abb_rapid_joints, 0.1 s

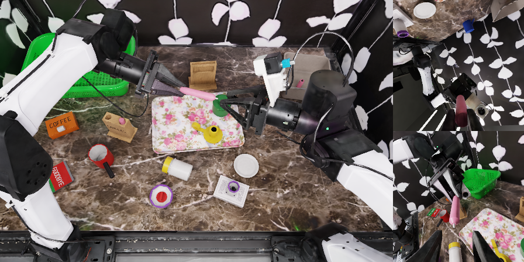R joints 19 65 44 5 -45 13, 291 -78 289, 42 89 -18, 79 -46 -40, 37. L joints -21 111 103 -68 68 -82, 336 32 268, -20 -92 -34, 88 -33 35, 15. Camera -3 -2 719, 45 -1 -89, 0 -100 1
T_ROB_R: MoveAbsJ [19.2,65.4,44.5,5.5,-44.7,12.6], vmax, fine, tool0;
T_ROB_R: g_MoveTo 36.8;
T_ROB_L: MoveAbsJ [-20.9,110.7,102.9,-68.1,68.4,-82.2], vmax, fine, tool0;
T_ROB_L: g_MoveTo 14.8;

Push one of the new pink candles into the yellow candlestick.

T_ROB_R: MoveAbsJ [19.5,65.0,43.5,6.7,-45.1,13.3], vmax, fine, tool0;
T_ROB_R: g_MoveTo 37.6;
T_ROB_L: g_MoveTo 0.0;
